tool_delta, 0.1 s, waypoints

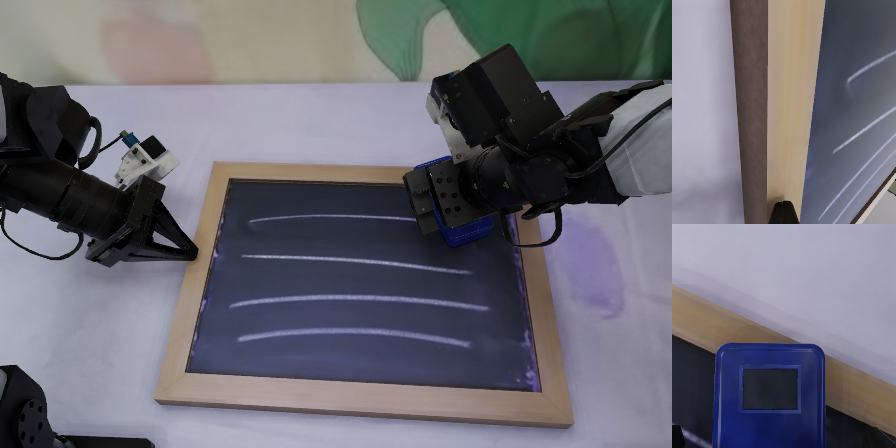R 122 489 381, -16 83 53, 94 -3 33, 94. L -187 506 315, 69 72 -5, 72 -70 -4, 0. Camera 534, -3 82 57, 100 3 0

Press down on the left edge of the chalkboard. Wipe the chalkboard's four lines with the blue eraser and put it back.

R498500503500500499501 L495490506505497500500
